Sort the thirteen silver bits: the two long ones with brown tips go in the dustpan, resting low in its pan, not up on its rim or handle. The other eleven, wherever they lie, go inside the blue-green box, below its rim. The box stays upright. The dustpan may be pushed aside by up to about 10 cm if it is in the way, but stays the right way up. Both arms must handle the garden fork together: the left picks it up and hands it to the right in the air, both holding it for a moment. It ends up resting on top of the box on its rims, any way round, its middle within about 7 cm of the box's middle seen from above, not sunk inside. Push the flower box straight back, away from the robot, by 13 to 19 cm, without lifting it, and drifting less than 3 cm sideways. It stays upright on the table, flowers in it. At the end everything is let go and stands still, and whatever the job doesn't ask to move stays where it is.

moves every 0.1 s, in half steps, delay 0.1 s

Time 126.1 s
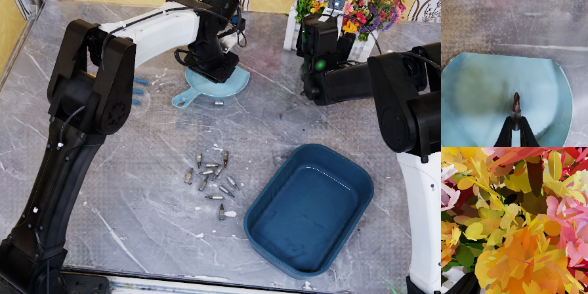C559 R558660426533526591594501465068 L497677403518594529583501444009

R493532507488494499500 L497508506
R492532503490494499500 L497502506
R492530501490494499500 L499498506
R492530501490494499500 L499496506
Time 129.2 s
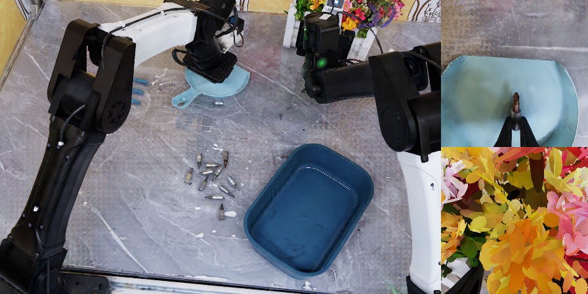C559 R557661426530527591595500469061 L497678404520594528582500443009

R472420436515504507471
R470404435519506508471
R465408429521508506471
R463412427523510508490
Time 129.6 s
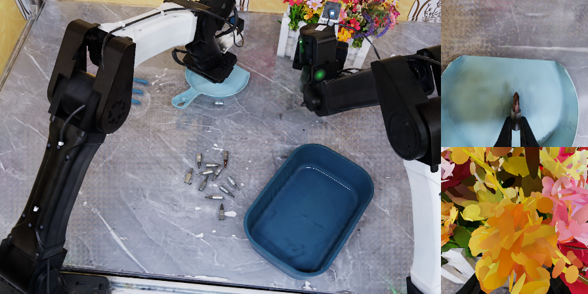C559 R553661416527532591596499472054 L497678404520594528582500443009

R463416423525510508490
R465418423525512508490
R467422427521508510490
R467426429515504515490
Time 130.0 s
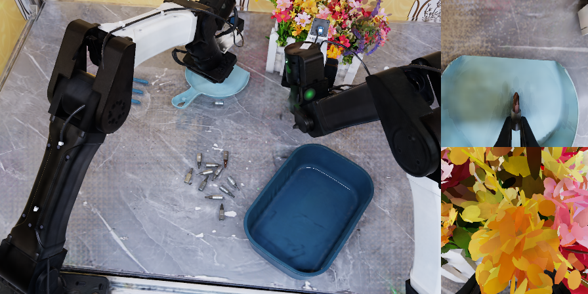C559 R546661404526533591596498474054 L497678404520594528582500443009

R468432433504496520490
R466436435494488525490
R462440435486484527490
R454446436481480530490
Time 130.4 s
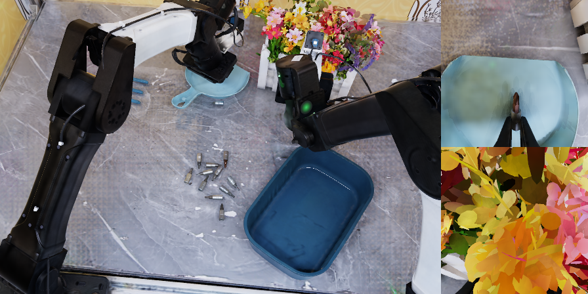C559 R541661393520541589598499479054 L497678404520594528582500443009

R446454433477480532490
R439460429473478533490
R433468426467478531490
R428472422463480532490
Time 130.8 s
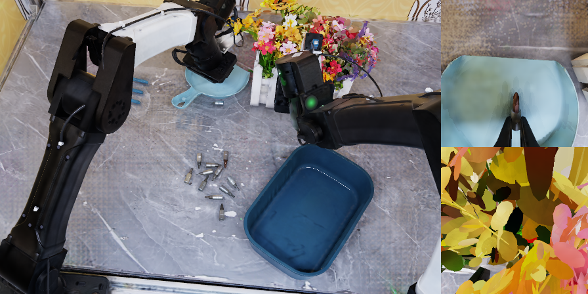C559 R537660383510557581599501488054 L497678404520594528582500443009

R424476419459480530490
R421486411452482529490
R419494403446484525490
R418502393442486522490
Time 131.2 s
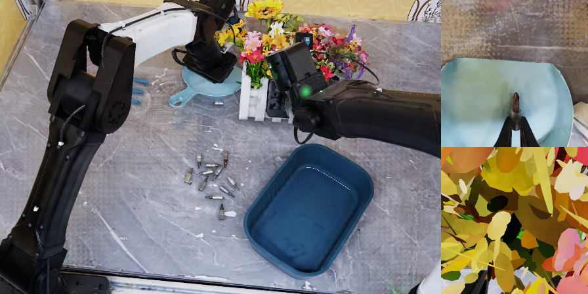C559 R530658375503571571600503494054 L497678404520594528582500443009

R421512383437488516490
R424522375433490510490
R425534368430492505490
R429542362428494499490 L508500497
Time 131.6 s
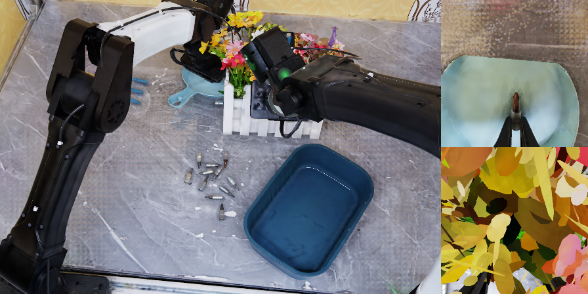C559 R522655367501583556600502495054 L495678405518594528583501444009

R430550350425494493490 L512500495
R443552363435490494490 L516498495
R446560350431484488490 L517498492
R459564365439478490490 L519498492
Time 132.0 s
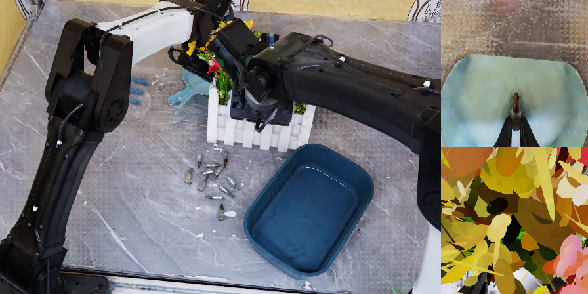C559 R515653361506590544599501486054 L493679406517594529583502444009

R454568354443476489490 L517496492
R500500500500500500490 L500498502
R500500500500500500490 L491498507
L489498507
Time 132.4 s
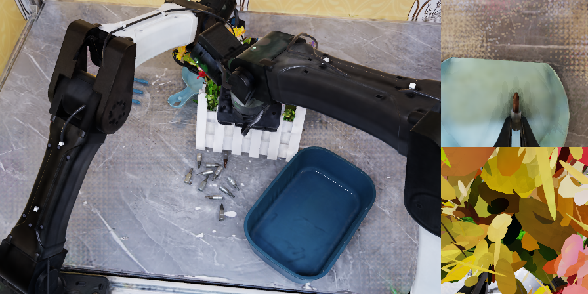C559 R510652358505591541599501485054 L497678404521594527582498442009

R498502498 L489498507
R498502498 L488498505
R498502498 L488500505
R498502498 L488500505
R498502498 L490500505
R498502498 L492500503
R498502498 L494500503
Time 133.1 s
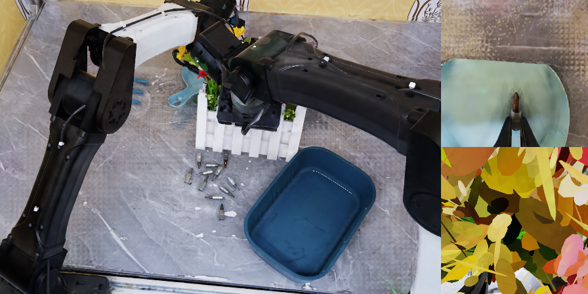C559 R510652358505591540599501484054 L497678404521594527582499443009

R498502498 L496500500
R498502498
R498502496
R498502498
R498502496
R498502496
R498502496
R498502498
R498502496
R498502496
R498502498
R498502498
R501506494508486497490
R503510492516478497490
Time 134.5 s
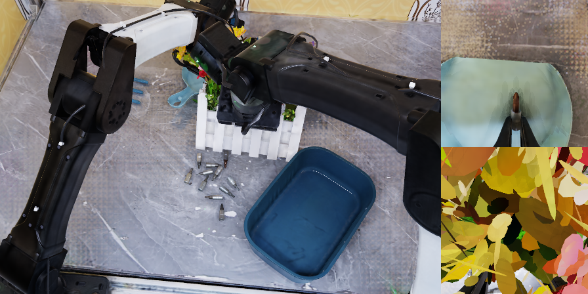C559 R510652358505591540599501485054 L497679404520594527582499443009

R511516491524472496490
R516518499528472495490
R518520504528478497490
R519522510528482497490
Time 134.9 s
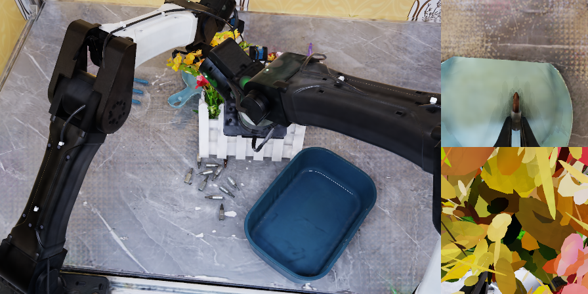C559 R512653355500587549600501497054 L497679404520594527582499443009

R528522516528490497490
R534522515526494498490
R500500500500500500490
R500500500500500500490
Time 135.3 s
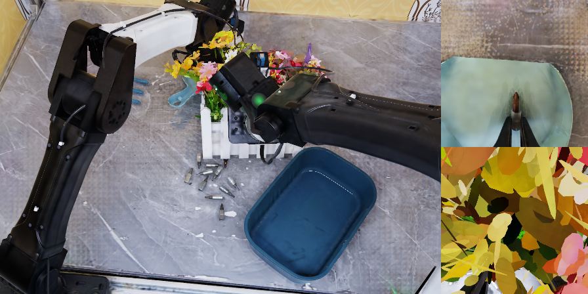C559 R512655356497583556600501503054 L497679404520594527582499443009

R498496500
R503498494
R501498492
R503498494
R504498496
R504498496
R504498496
R504498496
R504498496
R504498496
R504498496
R504498496
R504498496
R504498496
R504498496
R504498496
R504498496
R504498496
R504498496 L500498500500500500514
R504498496 L500498502500500500514
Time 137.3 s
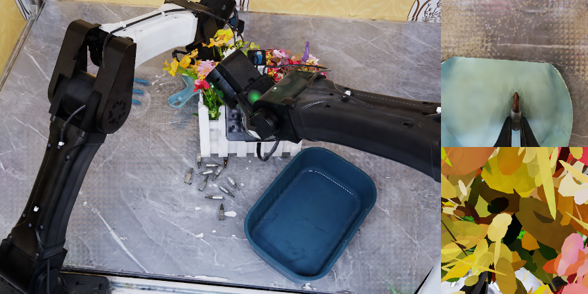C559 R511655356498583555600501503054 L497679404520594527582499443010

R504498496 L500498500500500500512
R504498496
R504498496
R504498496
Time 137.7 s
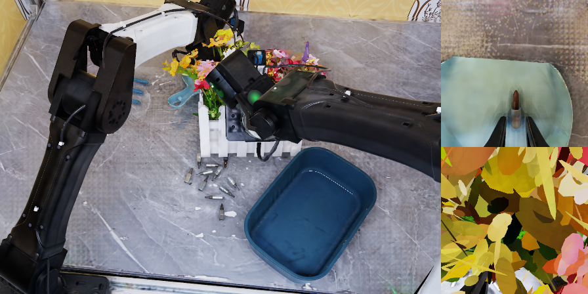C559 R511655356498583555600501503054 L497679404520594527582499443022

R504498496 L501484506
R504498496 L501470512
R512498499506498499490 L498450522
R520496504512498499490 L493446531
R529498507516498499490 L464462525494500505500
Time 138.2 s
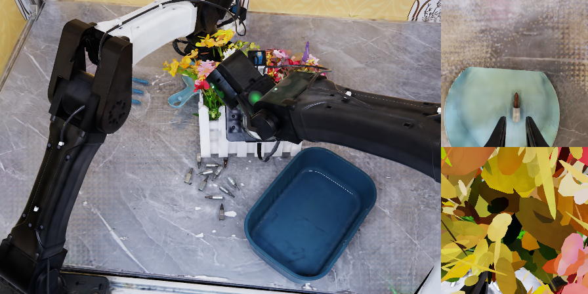C559 R512655356497583556600501504054 L498669407522592531582500443022

R533500511516498499490 L435490516487500507500
R532500515514502499490 L430530499479500512500
R538500519514504499490 L425534491479502510500
R546500522516508499490 L427526489483504508500
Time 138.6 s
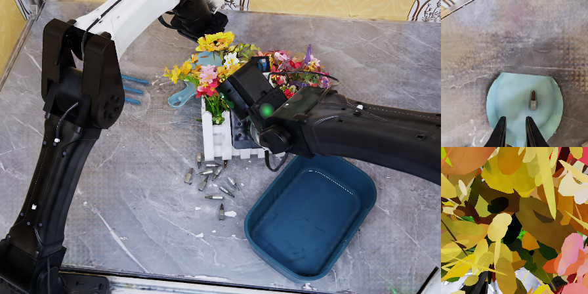C559 R513655355494580560600501508054 L491658413521591535583501445022

R548500518514508499490 L436522486484506505500
R552500515514510499490 L428508481488506503500
R556500515512510499490 L422486481494504501500
R555500513512510499490 L430478480496506498500
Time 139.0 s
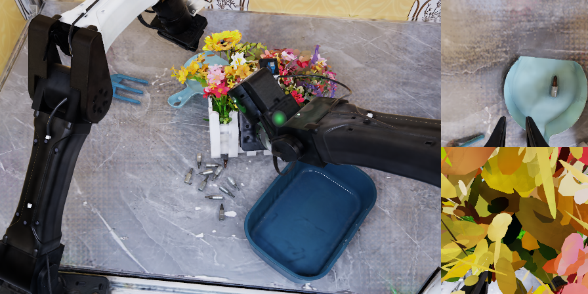C559 R517657356493576565600501509054 L479661412518594528584501445022

R561500512512512499490 L432476484502506496500
R565500510512512499490 L432488480500506496500
R561498508510512497490 L444502477498506498500
R565500512510512499490 L442502477500506498500
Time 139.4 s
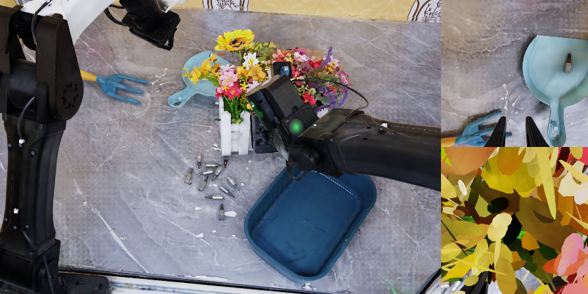C559 R523658357493572569600501509054 L466656408518594528584500445022

R570500514512512499490 L439502474502506498500
R561500512510512499490 L458504478500506496500
R564500516512514499490 L462500483502506496500
R568502518514516499490 L466504483504506496500
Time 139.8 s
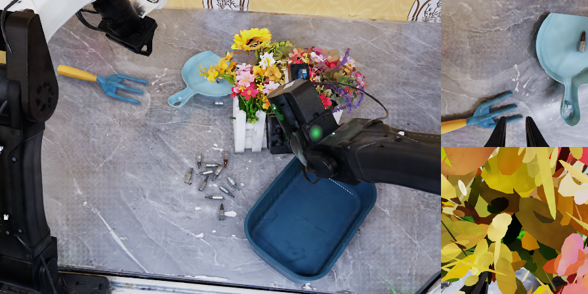C559 R529659359494569572600501507054 L457654404517595528584500445022

R578504523516520499490 L472514475500506496500
R585504528516522499490 L474510480
R581504533514524497490 L487506495
R578504535512524497490 L500508500502504496500
